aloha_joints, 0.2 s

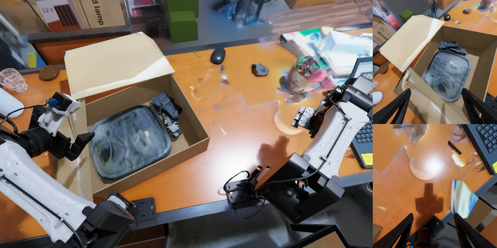R joints -53 67 63 -72 1 -10, 132 -411 167, 13 -19 -97, -70 -72 5, 78. L joints 45 69 82 -92 45 90, 217 278 290, 60 -41 -69, -69 -69 -19, 94. Camera -60 32 783, 42 -8 -90, -18 -98 0
[0.787, 1.209, 1.434, -1.608, 0.792, 1.566, 0.99, -0.932, 1.173, 1.099, -1.263, 0.012, -0.171, 0.82]

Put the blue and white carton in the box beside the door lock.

[0.787, 1.209, 1.434, -1.608, 0.792, 1.566, 1.00, -1.091, 1.190, 1.060, -1.236, -0.039, -0.292, 0.89]
